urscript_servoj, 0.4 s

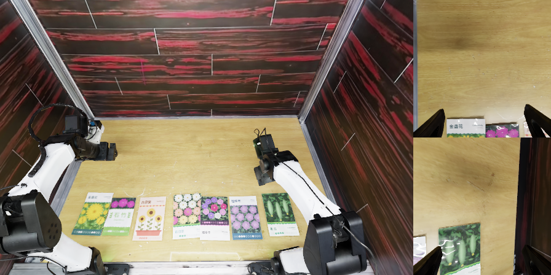R joints 10 80 59 -51 29 -1, 305 -329 152, 36 -43 -83, 2 -89 46, 95. L joints 7 91 75 -46 4 6, 391 342 172, 47 -2 -88, 0 -100 1, 94. Camera -115 -64 883, 63 0 -77, -1 -100 -1
servoj([0.1787, 1.3980, 1.0366, -0.8876, 0.4990, -0.0092]) # right
rq_move(1) # right
servoj([0.1199, 1.5941, 1.3171, -0.7991, 0.0785, 0.1119]) # left
rq_move(4) # left

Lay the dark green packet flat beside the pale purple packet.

servoj([-0.0130, 1.4875, 1.1829, -0.7828, 0.1323, -0.1059]) # right
rq_move(0) # right
servoj([0.1199, 1.5916, 1.3144, -0.7924, 0.0732, 0.1132]) # left
rq_move(1) # left
